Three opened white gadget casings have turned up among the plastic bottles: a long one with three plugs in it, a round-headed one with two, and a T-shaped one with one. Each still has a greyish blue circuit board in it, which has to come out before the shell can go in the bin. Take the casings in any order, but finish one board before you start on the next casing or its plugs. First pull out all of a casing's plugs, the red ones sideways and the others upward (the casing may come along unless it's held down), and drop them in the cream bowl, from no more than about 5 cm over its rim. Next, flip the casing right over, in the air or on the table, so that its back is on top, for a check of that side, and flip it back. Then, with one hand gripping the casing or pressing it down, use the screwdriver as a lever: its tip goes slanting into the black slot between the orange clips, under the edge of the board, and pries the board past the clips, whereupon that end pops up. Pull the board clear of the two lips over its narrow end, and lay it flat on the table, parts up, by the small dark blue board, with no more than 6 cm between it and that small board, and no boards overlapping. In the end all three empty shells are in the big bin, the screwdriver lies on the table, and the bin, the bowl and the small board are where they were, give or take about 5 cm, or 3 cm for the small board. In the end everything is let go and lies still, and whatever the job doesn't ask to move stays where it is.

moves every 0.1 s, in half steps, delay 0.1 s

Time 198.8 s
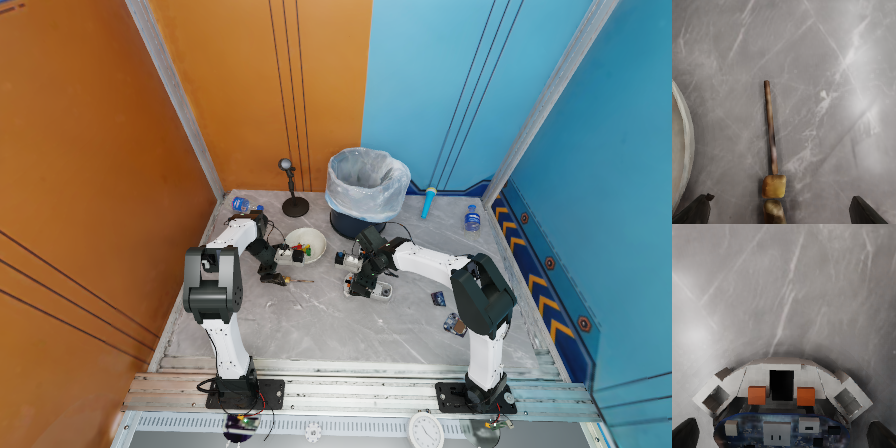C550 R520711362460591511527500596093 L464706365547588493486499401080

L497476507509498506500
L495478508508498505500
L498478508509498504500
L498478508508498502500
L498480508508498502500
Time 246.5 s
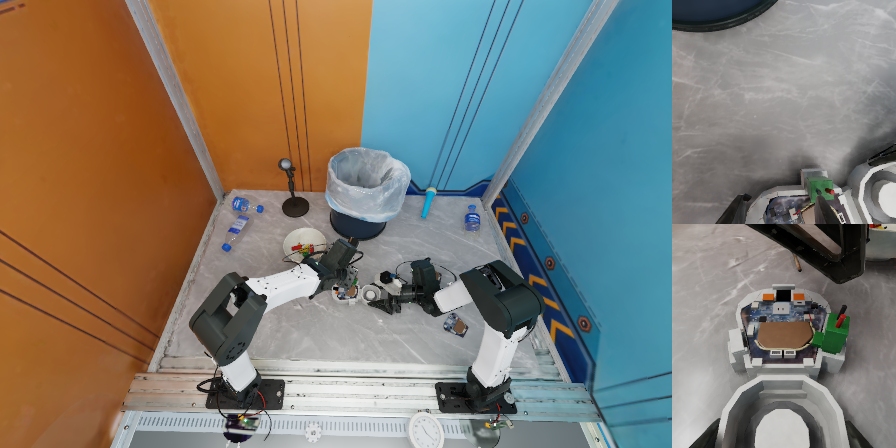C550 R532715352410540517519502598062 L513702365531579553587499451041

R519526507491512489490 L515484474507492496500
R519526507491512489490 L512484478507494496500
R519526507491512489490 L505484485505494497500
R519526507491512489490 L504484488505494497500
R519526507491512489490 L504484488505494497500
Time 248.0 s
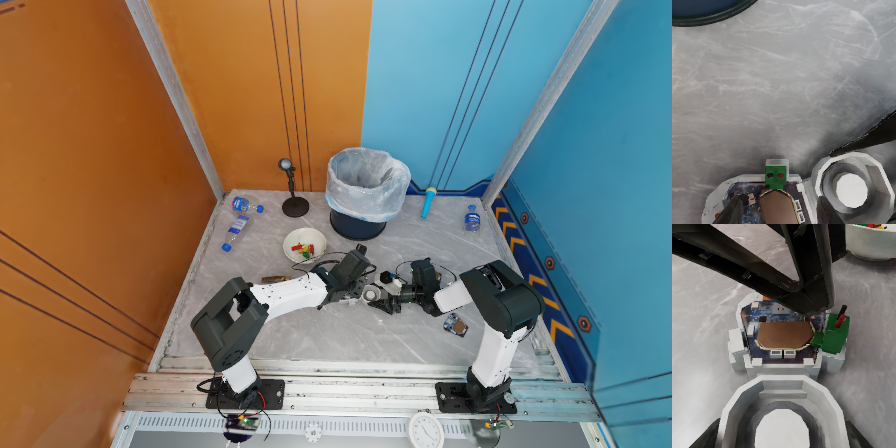C550 R532715352410540517519502598062 L518701359530577556589499454042

R519526507491512489490 L496500498
R519526507491512489490 L498504497
R519526507491512489490
R519526507491512489490
R519526507491512489490
R519526507491512489490
R519526507491512489490 L504518510
R519526507491512489490 L506532517
R519526507491512489490 L509542523
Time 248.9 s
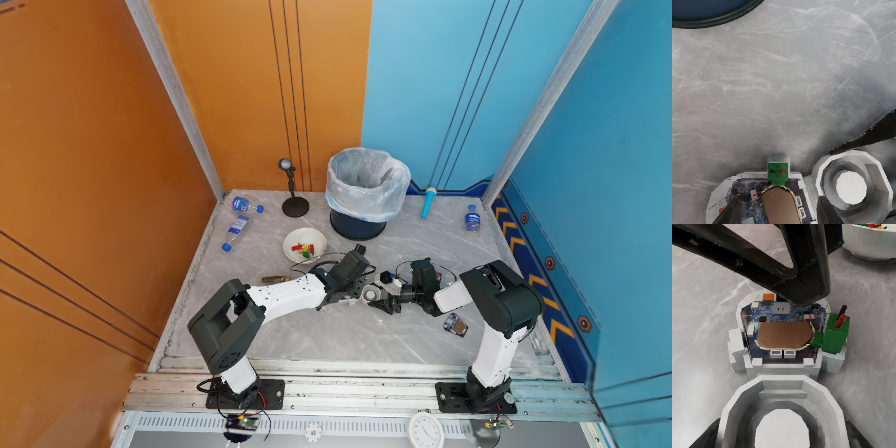C550 R532715352410540517519502598062 L518700359530576557589499454042

R519526507491512489490 L511544521
R519526507491512489490 L510542520
R519526507491512489490 L507534519
R519526507491512489490 L507532519
R519526507491512489490 L506532517
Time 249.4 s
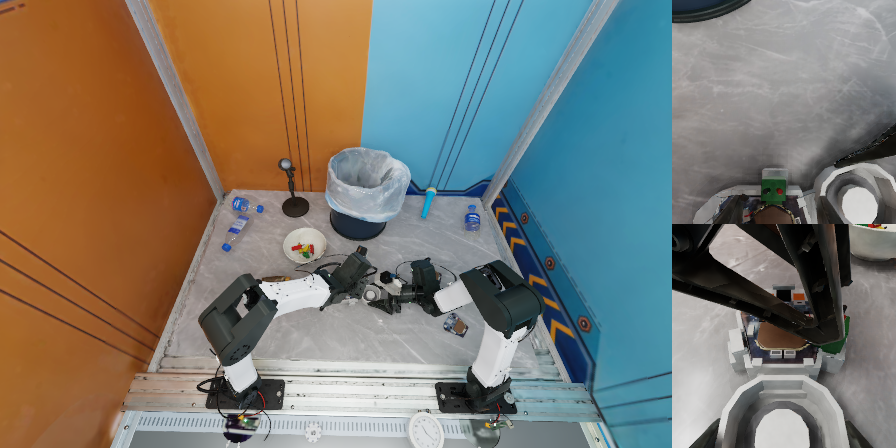C550 R532715352410540517519502598062 L520705360530576557589499455042

R519526507491512489490 L505534516
R519526507491512489490 L504534514
R519526507491512489490 L504534514
R519526507491512489490 L503528512
R519526507491512489490 L504522510
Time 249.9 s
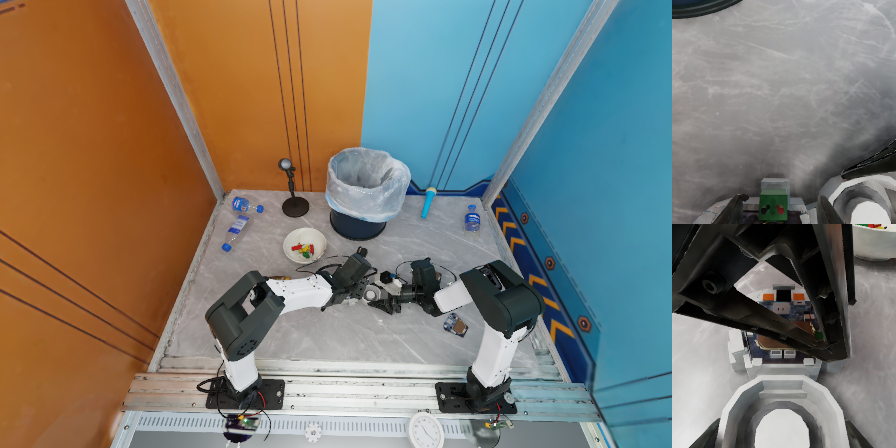C550 R532715352410540517519502598062 L520709362530576557589499455042

R519526507491512489490 L502518508
R519526507491512489490 L502518508
R519526507491512489490 L501520506
R519526507491512489490 L501520506
R519526507491512489490 L500516504
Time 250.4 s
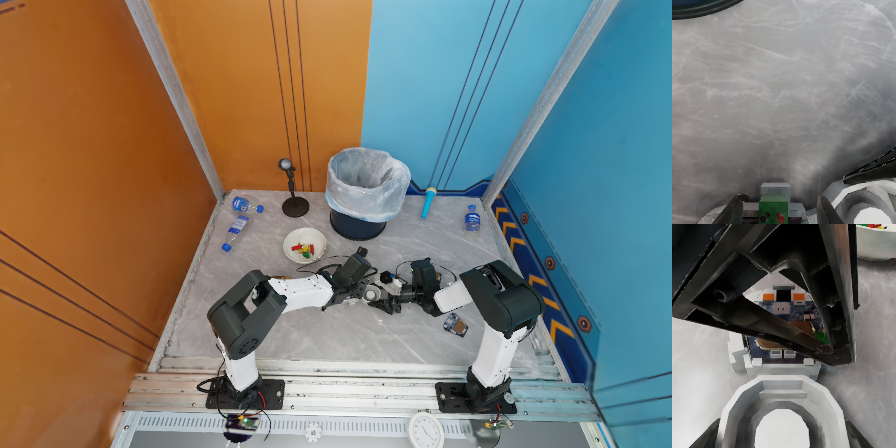C550 R532715352410540517519502598062 L520710363530576558589499455042

R519526507491512489490 L502510503
R519526507491512489490
R519526507491512489490
R519526507491512489490
R519526507491512489490
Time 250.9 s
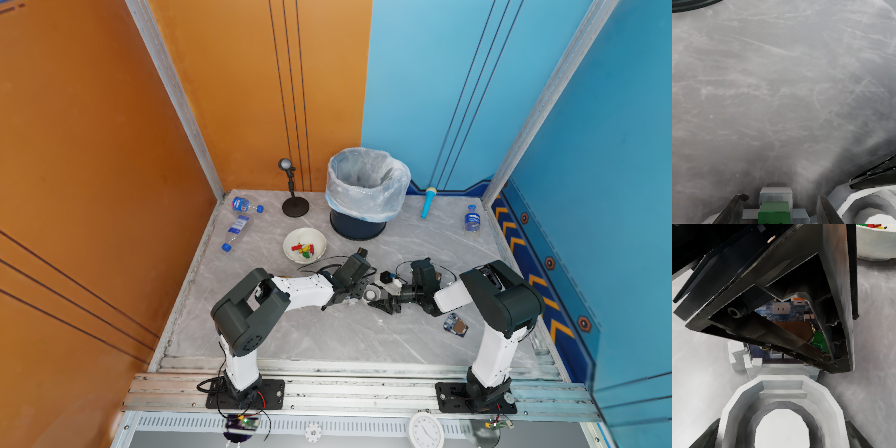C550 R532715352410540517519502598062 L521711363530577557589499454042

R519526507491512489490
R519526507491512489490 L498500501502498499460
R519526507491512489490 L500498500502498499460
R519526507491512489490 L498498501500498500481
R519526507491512489490 L502500496499500498485
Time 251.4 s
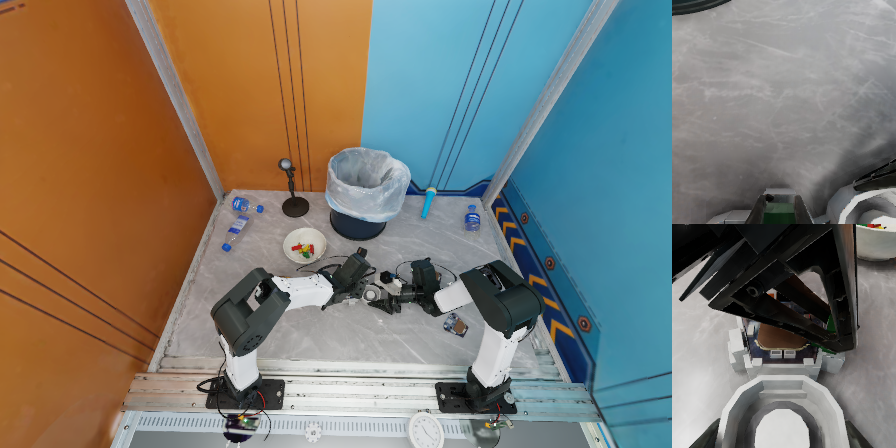C550 R532715352410540517519502598062 L520711363530576557589499454015

R519526507491512489490 L502500496499500498485
R519526507491512489490 L502500496499500498485
R519526507491512489490 L507484503502500496490
R519526507491512489490 L510470508505500492490
R519526507491512489490 L516454514510498489490
R519526507491512489490 L519440516513498487490
R519526507491512489490 L519436516512498488490
R519526507491512489490 L516432518512498488490
R519526507491512489490 L516426518512498488490
R518526506491512489490 L516422518513498487490
R518526506491512489490 L516412518513498487490
R519526507491512489490 L516400518513498487490
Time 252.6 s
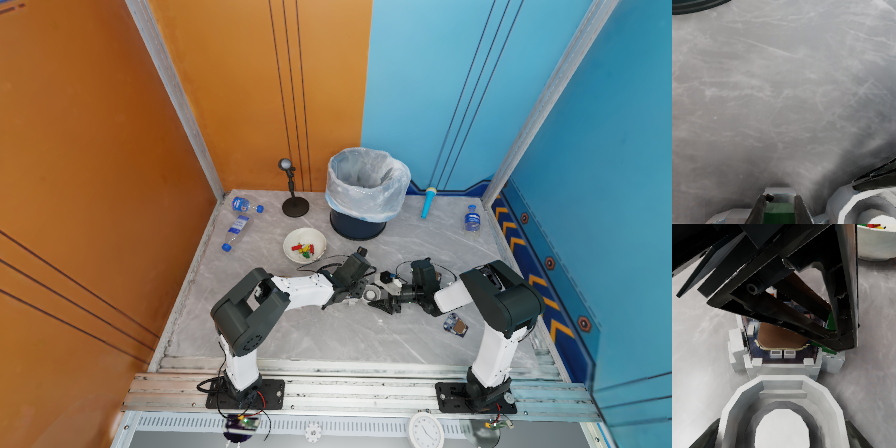C550 R532715352410540517519502598062 L520711363530577557589499455015

R519526507491512489490 L503384524513506487490
R518526506491512489490 L490380530512514488490
R518526506491512489490 L459408532507528493490
R518526506491512489490 L434438538504538500490
R518526506491512489490 L446460526504536502490
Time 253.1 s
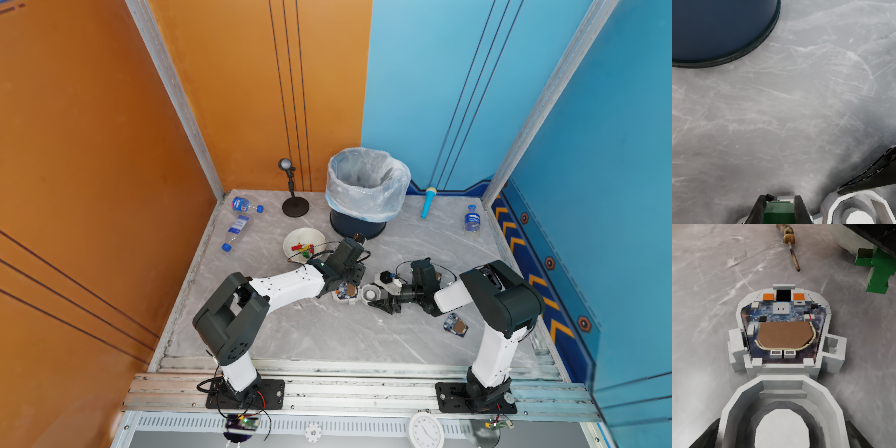C550 R532715352410540517519502598062 L517697369538572559586495450015

R518526506491512489490 L449470517504544502490
R518526506491512489490 L452472513506552501490
R518526506491512489490 L463468509506548499490
R518526506491512489490 L452462518508548498490
R518526506491512489490 L455456518508554498490
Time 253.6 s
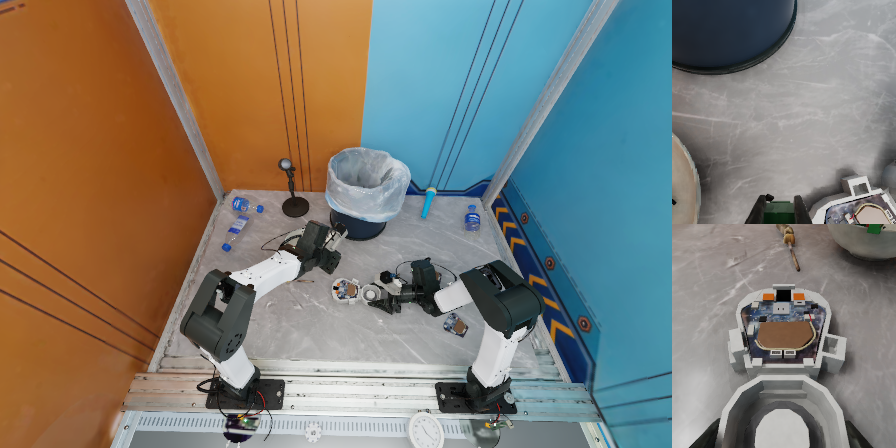C550 R532715352410540517519502598062 L503696376547573549576496435015

R518526506491512489490 L467456515508550498490
R518526506491512489490 L458470519506550499490
R518526506491512489490 L453492512503554501490
R518526506491512489490 L467500504500546500490
R518526506491512489490 L458504507499544498490
